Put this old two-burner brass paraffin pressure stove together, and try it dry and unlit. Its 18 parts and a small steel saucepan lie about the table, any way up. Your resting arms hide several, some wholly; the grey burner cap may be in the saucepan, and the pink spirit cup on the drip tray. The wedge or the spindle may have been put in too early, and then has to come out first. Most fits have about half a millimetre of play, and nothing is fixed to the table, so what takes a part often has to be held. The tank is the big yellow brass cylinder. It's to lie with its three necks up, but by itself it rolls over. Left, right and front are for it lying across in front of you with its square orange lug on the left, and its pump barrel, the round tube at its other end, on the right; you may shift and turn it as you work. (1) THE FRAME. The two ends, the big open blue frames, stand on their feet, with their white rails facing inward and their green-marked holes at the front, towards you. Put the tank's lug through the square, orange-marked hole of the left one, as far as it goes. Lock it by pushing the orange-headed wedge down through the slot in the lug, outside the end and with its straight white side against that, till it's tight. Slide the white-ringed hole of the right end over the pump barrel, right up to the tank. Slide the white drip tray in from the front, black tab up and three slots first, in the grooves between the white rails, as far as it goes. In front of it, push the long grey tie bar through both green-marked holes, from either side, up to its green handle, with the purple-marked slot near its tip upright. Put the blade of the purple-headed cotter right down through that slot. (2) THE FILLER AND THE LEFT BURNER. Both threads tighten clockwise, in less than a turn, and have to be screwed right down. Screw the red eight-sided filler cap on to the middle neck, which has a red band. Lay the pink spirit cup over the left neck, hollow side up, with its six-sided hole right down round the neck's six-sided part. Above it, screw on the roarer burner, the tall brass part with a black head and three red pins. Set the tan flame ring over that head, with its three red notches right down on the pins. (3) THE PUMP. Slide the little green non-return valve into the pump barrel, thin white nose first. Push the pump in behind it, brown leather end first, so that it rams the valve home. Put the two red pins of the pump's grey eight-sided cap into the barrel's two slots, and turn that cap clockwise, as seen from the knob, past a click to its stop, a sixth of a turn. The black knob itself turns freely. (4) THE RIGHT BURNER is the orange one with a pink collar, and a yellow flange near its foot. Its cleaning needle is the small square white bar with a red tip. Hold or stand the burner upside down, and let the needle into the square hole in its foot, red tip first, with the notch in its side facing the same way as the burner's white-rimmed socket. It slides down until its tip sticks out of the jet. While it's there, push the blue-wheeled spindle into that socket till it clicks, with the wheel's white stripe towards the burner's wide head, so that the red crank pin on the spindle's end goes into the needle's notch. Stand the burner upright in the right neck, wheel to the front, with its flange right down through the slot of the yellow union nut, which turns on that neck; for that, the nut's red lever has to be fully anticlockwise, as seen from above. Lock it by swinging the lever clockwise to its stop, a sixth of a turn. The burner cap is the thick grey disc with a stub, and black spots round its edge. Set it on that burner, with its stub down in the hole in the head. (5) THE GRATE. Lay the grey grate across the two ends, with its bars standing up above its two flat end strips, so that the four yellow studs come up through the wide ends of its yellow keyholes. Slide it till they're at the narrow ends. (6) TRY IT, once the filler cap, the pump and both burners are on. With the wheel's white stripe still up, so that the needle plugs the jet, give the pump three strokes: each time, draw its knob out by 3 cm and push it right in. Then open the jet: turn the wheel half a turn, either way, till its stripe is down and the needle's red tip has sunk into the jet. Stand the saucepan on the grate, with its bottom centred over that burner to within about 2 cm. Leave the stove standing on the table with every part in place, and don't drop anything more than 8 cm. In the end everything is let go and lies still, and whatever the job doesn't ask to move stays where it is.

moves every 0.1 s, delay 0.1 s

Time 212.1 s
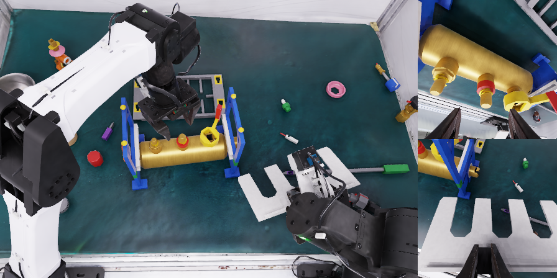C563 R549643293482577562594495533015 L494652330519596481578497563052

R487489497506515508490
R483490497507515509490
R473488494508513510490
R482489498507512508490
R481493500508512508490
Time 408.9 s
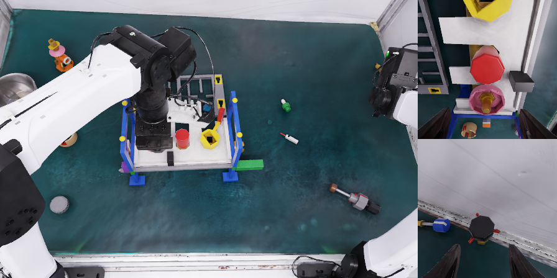C563 R640657357581550530535500406056 L484652328501600501506501400075

hold
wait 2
R502501504500507500500
R503501508500514500500
R509504512501516500500
R513512510500514500500
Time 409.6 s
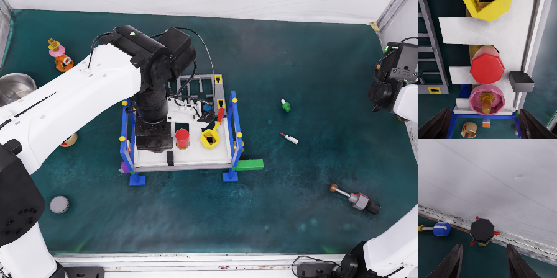C563 R641655359583549526529502404053 L484652328501600501506501400075

R511517499497510501500
R513516498496506501500
R514512500498504500500
R516511503499503500500
R516512504
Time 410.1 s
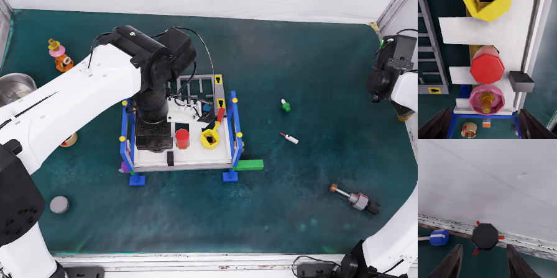C563 R644658360585550518521501402053 L484652328501600501506501400075

R511510506
R511508508
R510508509
R511509509
R511510509
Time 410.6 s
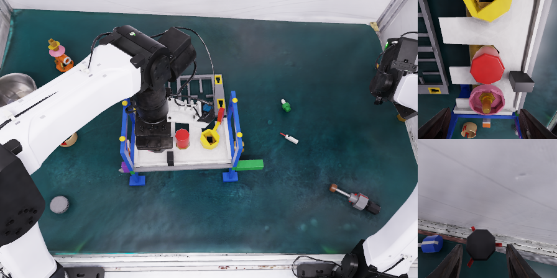C563 R647659360585550516519501402053 L484652328501600501506501400075

R510509509
R508508509
R506507509
R504507509
R504507509
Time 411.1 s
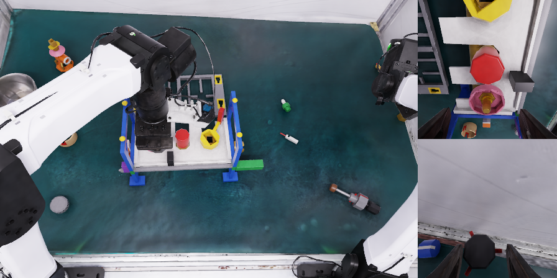C563 R648660360586549516518500402053 L484652328501600501506501400075

R504508508
R503507506500499501493
R502505503500499500493
R501501502500499500495
hold
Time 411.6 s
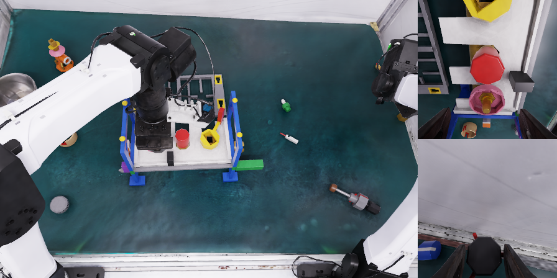C563 R649662362585550517519500402047 L484652328501600501506501400075

hold
hold
R500500500500501500460
R500500500500501500460
R500500500500501500462
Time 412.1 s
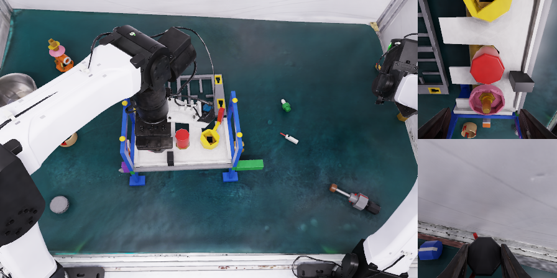C563 R649662362585550517520501402039 L484652328501600501506501400075

R500500498499501500462
R500500498499501500462
hold
R500500498
R500500498
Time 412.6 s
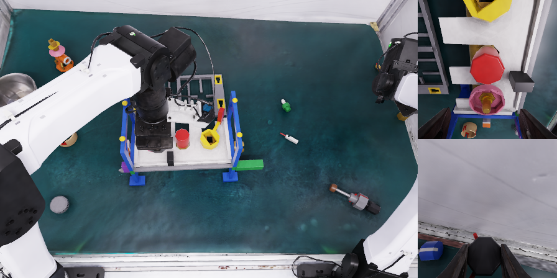C563 R649662362585550517519501402039 L484652328501600501506501400075

hold
hold
hold
R494489504499499500490 L495483510504493498500
R489478510498497500490 L491466521507486495500
R480469522497491503490 L484454525509480493500
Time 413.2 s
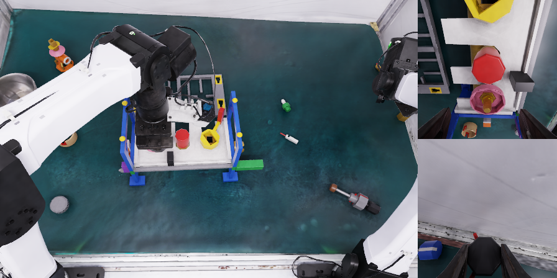C563 R649661362584551516519499402039 L484650329502600503507503400075

R470462535497484504490 L475452525509475492500
R464464538496480506490 L470460514507475493500
R461469534494478507490 L470462507506476493500
R468478524494482506490 L476467503506481494500
R467480521493481506490 L475469502506480494500
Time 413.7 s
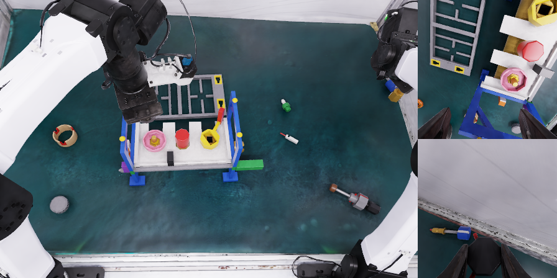C563 R639651373578557527536494407039 L476637339508599515534511407075

R464480521493480505490 L472472501506479494500
R468481520495482504490 L475477500505481495500
R463480521496480505490 L472479498505480494500
R460481520496478505490 L470483495504478494500
R466483517497481505490 L473487495503481495500
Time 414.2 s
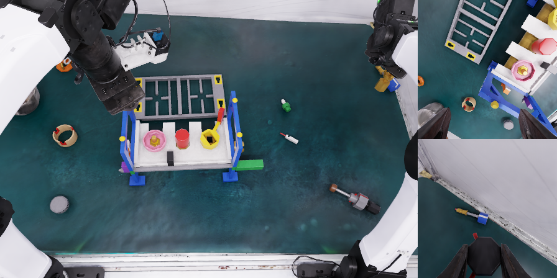C563 R628646379567565535555488417039 L466629339509597522555513417075

R462482518498480505490 L472489494504480495500
R459480518498478505490 L472492493504479494500
R465481516499481504490 L476494493504482495500
R460480515499479504490 L474494494505480494500
R456481515498478504490 L473496493506478494500
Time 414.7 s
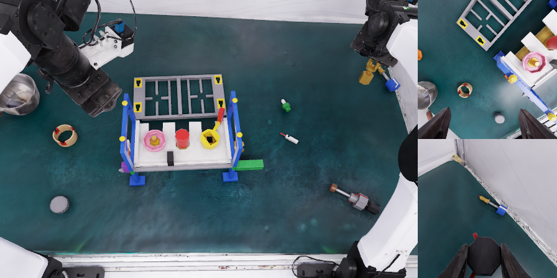C563 R615643384554572543572486432039 L455627336507597525573512433075

R462482513499481504490 L476498494505481495500
R458481513500479505490 L475498493505480495500
R455483512499477505490 L475499492506479494500
R462486510499481504490 L478500493505481495500
R457484510500479504490 L477499491506480495500
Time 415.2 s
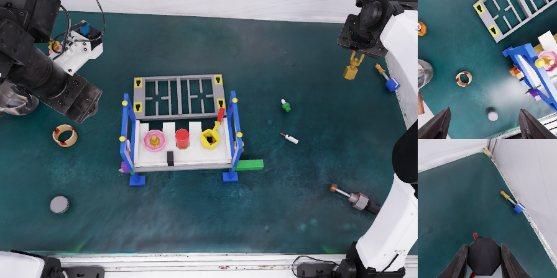C563 R602640386541577549586486450039 L445629332506596528587509452075

R453484508500477505490 L477499491507479495500
R460486507501480504490 L479501492506481495500
R456484506501478505490 L478499492506480495500
R453483506501477505490 L478499492507479495500
R459482506502480505490 L481500493506482495500
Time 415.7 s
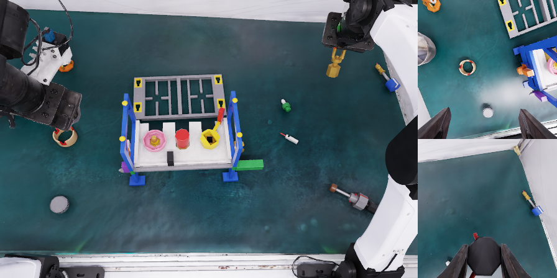C563 R589638387527581551595487471039 L437630327503595532596506474075

R455482505503478505490 L480497492507480495500
R451485503502476506490 L480494493509479495500
R459486502502479505490 L483495494508482496500
R454483501503478506490 L489495497506488497500
R451482501503476506490 L494496502505493498500
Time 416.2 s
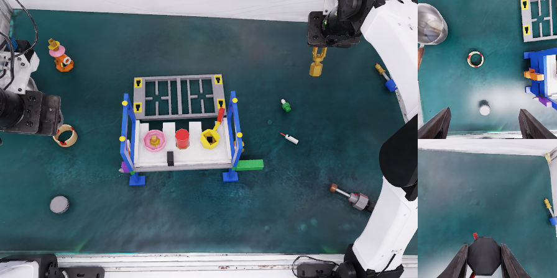C563 R575637386511584553599491493039 L430630322500593537600501496075

R457483501503479506490 L496498503504496499500
R453482499504477506490 L497499503503497500500
R450484496503476506490 L497499502503497500500
R457485496503479506490 L497499502503497500500
R453483495504477507490 L497498501503498500500
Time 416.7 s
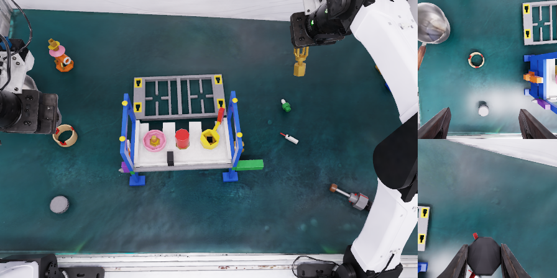C563 R562635384497586551599494516039 L430630322500593538600500499075

R450483493504475508490 L497497501
R457483495504479507490 L498498501
R453482492505477508490
R450482491505475508490
R457483492505478508490
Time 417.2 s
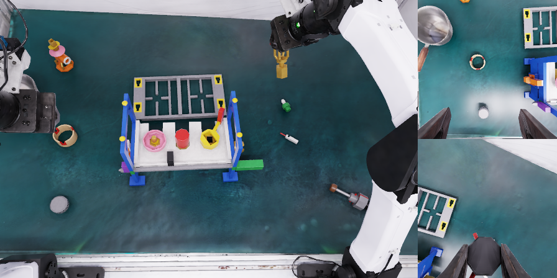C563 R549634380483586548593498537039 L429630323500591541600500501075

R453482489505476509490
R450482487505475509490
R457482489505478509490
R453481485505476510490
R451482483505475510490
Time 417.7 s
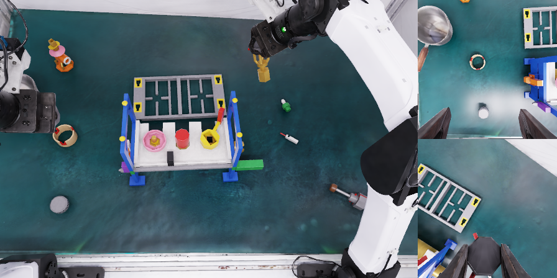C563 R536633376468585542582502557039 L429630323500591541600500501075

R458482485505478510490
R453481482505476511490
R452481479505475512490
R458482483505478511490
R455481479505476512490
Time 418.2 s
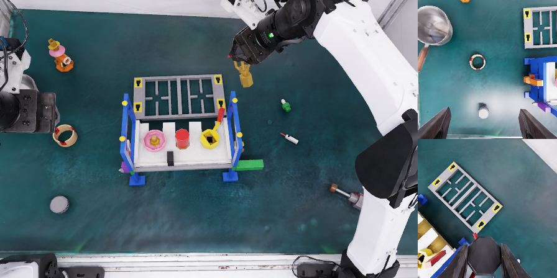C563 R524632369456583533567506574039 L429630323500591541600500501075

R453481476506474513490
R460481480505478512490
R457481476505476513490
R455481473505475514490
R461482477505478513490
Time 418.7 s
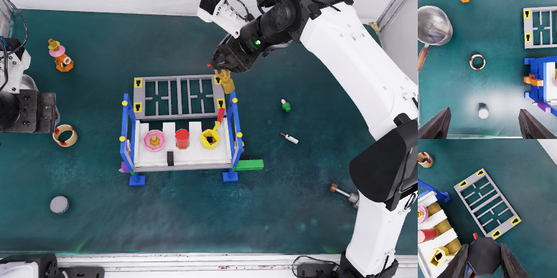C563 R513631362445580523549508587039 L429630323500591541600500501075

R458482472505476514490
R457483469505474515490
R463484475505478514490
R461485470504476515490
R460486467504474516490
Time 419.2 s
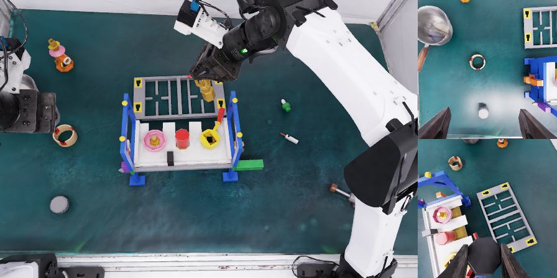C563 R502629354435575512528508596039 L429630323500591541600500501075

R466487472504478515490
R463488468504476517490
R462487464504475518490
R468484470504478517490
R468483467504478518490
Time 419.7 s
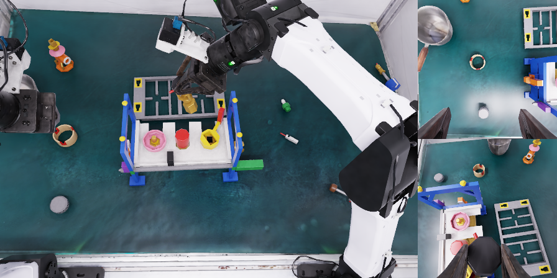C563 R493630344428570498506508599039 L429630323500591541600500501075

R470483468504478518490
R472486468503478518490
R474485469503480517490
R477488472502482517490
R481491475502485515490
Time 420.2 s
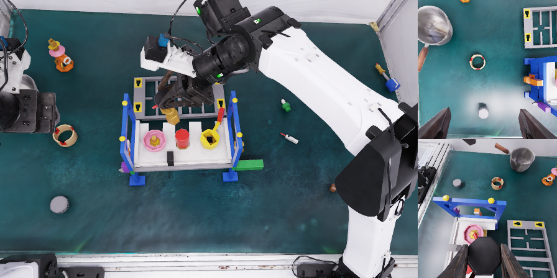C563 R485631336424563486487505599039 L429630323500591541600500501075

R484489478501486515490
R485485480502487515490
R486481481502488515490
R486483481502488514490
R486483480501488514490
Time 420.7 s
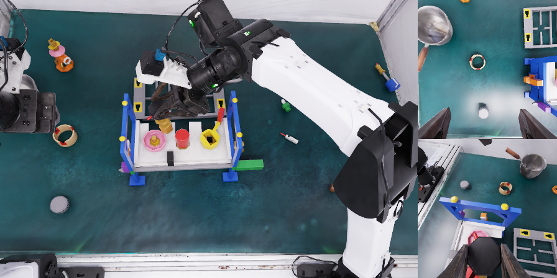C563 R483634332423560481479504598039 L429630323500591541600500501075

R487482481501489513490
R489483483500491512490
R491483485500492511490
R492482486500492511490
R492480487500493511490
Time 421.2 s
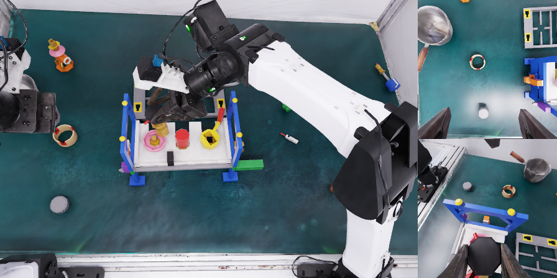C563 R481635331422559478475503597039 L429630323500591541600500501075

R492480487500493511490
R492480487500493511490
R493481487500493510490
R495481489500494509490
R496482488499495508490
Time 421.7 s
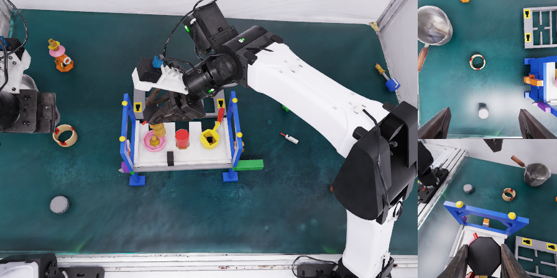C563 R480634330420556477473501596039 L429630323500591541600500501075

R498484489498496506490
R500489492498498503490
R501494499
R503500503
R503502504
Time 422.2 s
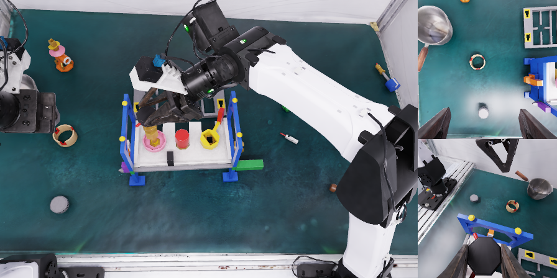C563 R479630326418550472467500595039 L429630323500591540600500501075

R502502505
R502502504
R502502503
R501502503
R501502502
R501502502
R501501502
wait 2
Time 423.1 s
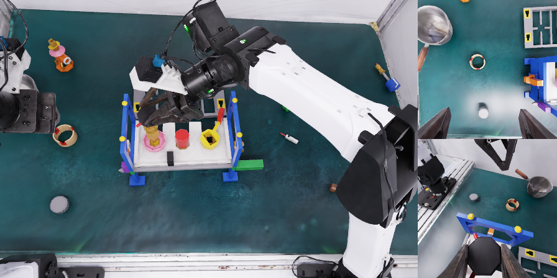C563 R479630326418551473468501595039 L429630323500591540600500501075

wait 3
R500501501
R499503502499500500490
R499506502498500500490
R499508502
R499507502
R498507501
R498508501
R498507500
R498507500
R498507500
R498507500
R498507500
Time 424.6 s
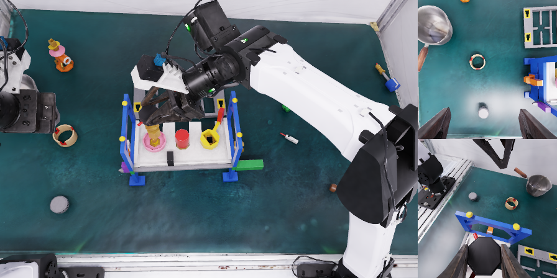C563 R479630327418551473469501595039 L429630323500591540600500501075

R498508500
R499507499
R499505499
R500502498
hold
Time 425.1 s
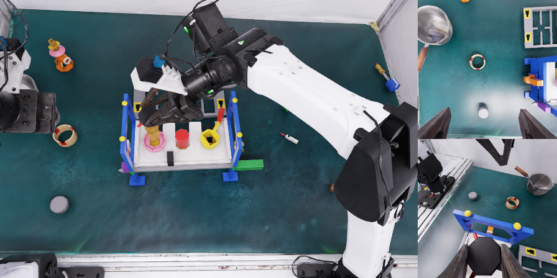C563 R479632327418551472469502595039 L429630323500591540600500501075

hold
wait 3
R501499499498500500490
R501500499
hold
hold
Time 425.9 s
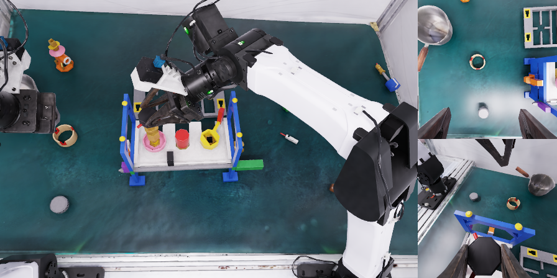C563 R479632327418550472469503595039 L429630323500591540600500501075

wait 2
R501503499
R501504499
R501505500
R500504501
R499504501
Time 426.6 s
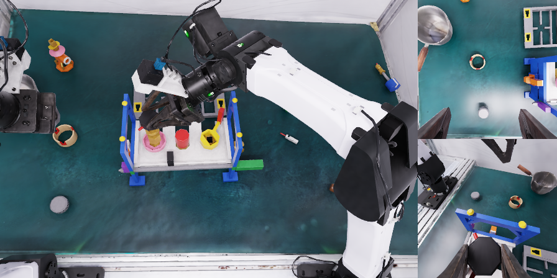C563 R479634326419550471469505595039 L429630323500591540600500501075

R500506501
R500508501
R500508500
R500505500
R500506500
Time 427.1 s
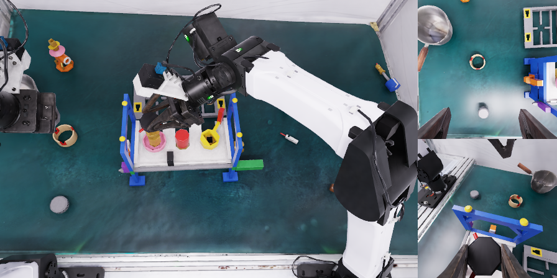C563 R479636327418550471469504595039 L429630323500591540600500501075

R500507500
R500507500
R501505499
R501503499
R501503499
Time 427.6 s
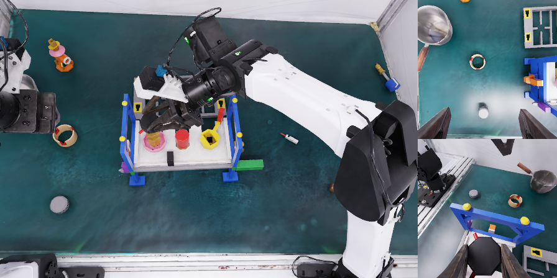C563 R479638327418550471469503595039 L429630323500591540600500501075

R501503499
R501503499
R501503499
R501503500
R501503500
R501503500
R501503500
R501502500
R501502500
R501502500
R500502500499508499490
R500502500499517500490
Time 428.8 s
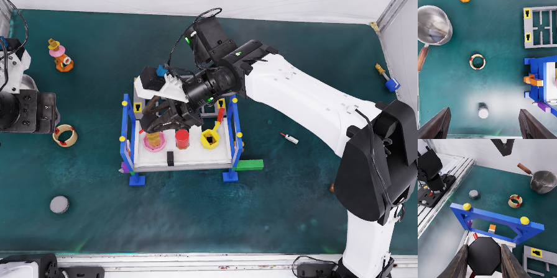C563 R479638327418549471469503595039 L429630323500591540600500501075

R500502501499524500490
R498501503499528498490
R496501506497531498490
R496501507496532498490
R497501507496533499490
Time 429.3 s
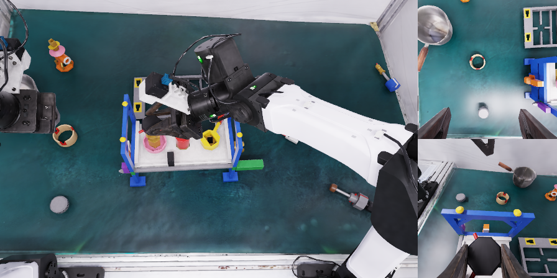C563 R480638326412547495494501600039 L429630323500591540600500501075

R497501507496533499490
R498501506496532500490
R499501506496532500490
R499501505496532501490
R500501505497532501490
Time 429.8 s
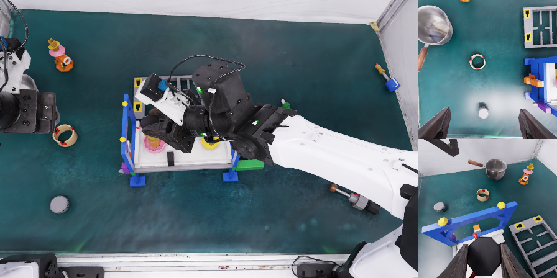C563 R480638327416549526530503595039 L429630323500591540600500501075

R500501504497532502490
R500501503498532502490
R500501503498532502490
R500501503498531502490
R501501503498531503490
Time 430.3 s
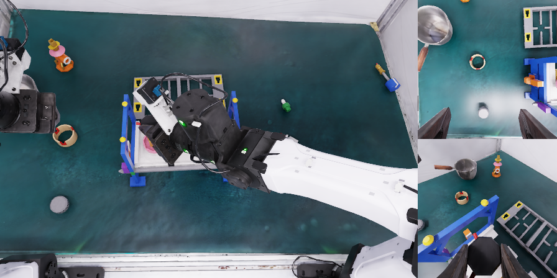C563 R480638328431549554563503578039 L429630323500591540600500501075

R500501503498531503490
R500502503498531502490
R500502503498531502490
R500502502499531502490
R500502502499531502490
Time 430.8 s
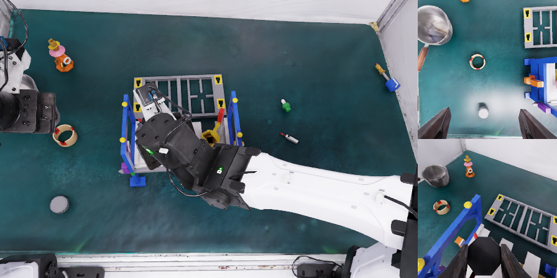C563 R481638328455549574586503551039 L429630323500591540600500501075

R501502501499531502490
R501502501500531503490
R502502500500531503490
R502502499500531503490
R502502499501522504515
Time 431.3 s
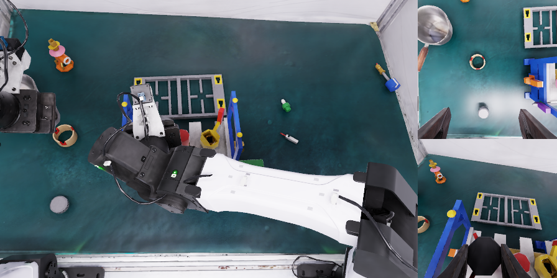C563 R481638329485550585599502517039 L429630323500591540600500501075

R502502498501514504515
R501502497501507504514
R498500498502504503500
R496500499502503501500
R496500499502502500500
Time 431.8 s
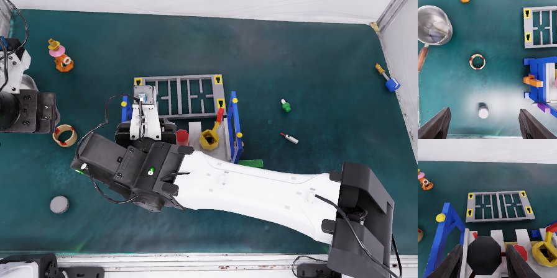C563 R482639328495551586600505502052 L429630323500591540600500501075

R496493494500499497500
R496487488498496495500
R496482492493491490500
R497478499490487487500
R501479507488485484500
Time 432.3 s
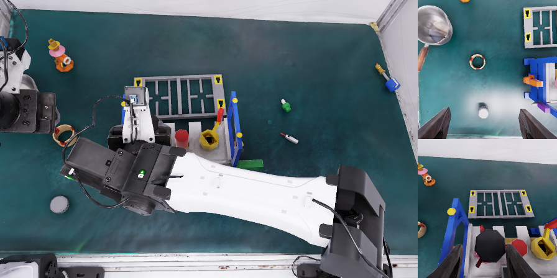C563 R479636325494554584600501506052 L429630323500591540600500501075

R505484510487482482500
R509491509486480481500
R509495507486478481500
R507496504486477482500
R506497502486475484500
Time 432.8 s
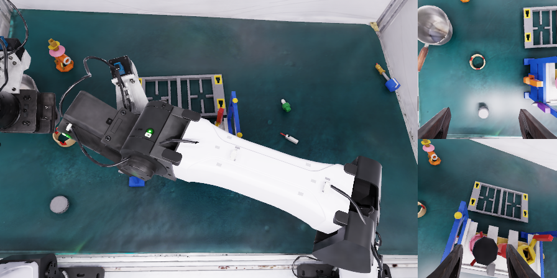C563 R480630328489568572596487526052 L429630323500591540600500501075

R506499501486474486500
R506500500487473487500
R504500500488472489500
R503501499489472491500
R502502498489471493500
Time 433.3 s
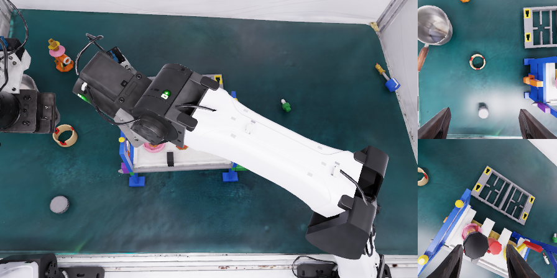C563 R482630329484582555582480554052 L429630323500591540600500501075

R501502498490470495500
R500501499491469497500
R499501499491469499500
R498500498492468501500
R497500497493468503500
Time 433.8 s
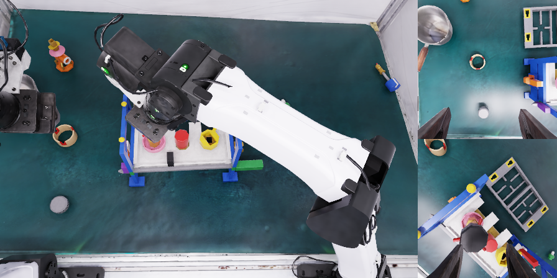C563 R484634329475590535559485579052 L429630323500592540600500501075

R496499497494468505500
R497500496495468506500
R498501496496468508500
R498501495496467509500
R497495496498468513500
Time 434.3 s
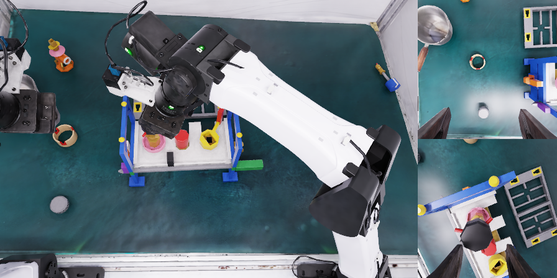C563 R485637328465593515530496595052 L429630323500592540600500501075

R496489496500468516500
R496489496501476514500
R495482497503483512500
R493477498504489511500
R495477499504493509500
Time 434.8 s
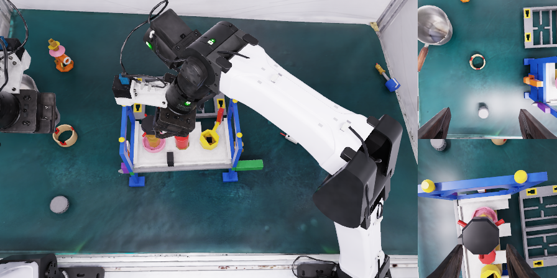C563 R485641328457590499506503600052 L429630323500592540600500501075

R496478500504495508500
R496478501504496508500
R497479501504497507500
R498482501504498506500
R499489502503499503500
